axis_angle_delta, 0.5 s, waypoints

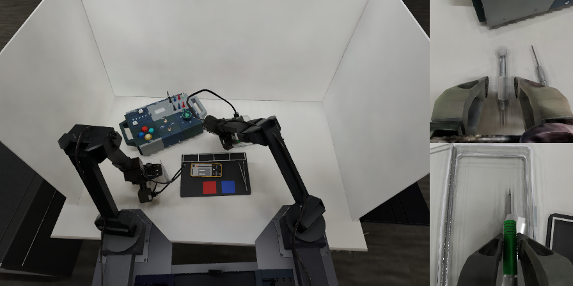R 426 -116 28, 8 -58 -81, -99 -14 0, 13. L 286 274 34, 51 6 -86, 12 -99 0, 34. Camera -193 10 961, 55 -3 -84, -5 -100 0

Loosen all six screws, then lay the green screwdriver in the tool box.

right position: -0.1 0.0 0.0; rotation: 0.87 0.29 -0.39 0.3; gripper: 2.8
left position: 0.1 0.0 0.0; rotation: -0.01 -0.69 -0.72 0.6; gripper: 4.2
